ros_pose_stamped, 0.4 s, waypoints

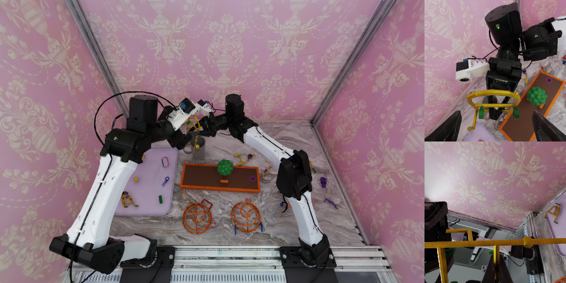R 366 133 338, -40 92 -1, 29 11 -95, 5. L 326 139 416, 66 -58 -48, -75 -58 -32, 80. Camera -120 58 882, 63 0 -78, 0 -100 0
right_pose: {position: {x: 0.3662, y: 0.1332, z: 0.3381}, orientation: {x: -0.665, y: -0.251, z: 0.032, w: 0.703}}
right_gripper: {position: 0.0049}
left_pose: {position: {x: 0.3262, y: 0.1395, z: 0.4156}, orientation: {x: 0.734, y: -0.447, z: 0.504, w: 0.090}}
left_gripper: {position: 0.0803}

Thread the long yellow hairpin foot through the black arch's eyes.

right_pose: {position: {x: 0.3662, y: 0.1333, z: 0.3379}, orientation: {x: -0.665, y: -0.251, z: 0.032, w: 0.702}}
right_gripper: {position: 0.0000}
left_pose: {position: {x: 0.3472, y: 0.1276, z: 0.3990}, orientation: {x: 0.733, y: -0.445, z: 0.506, w: 0.098}}
left_gripper: {position: 0.0793}
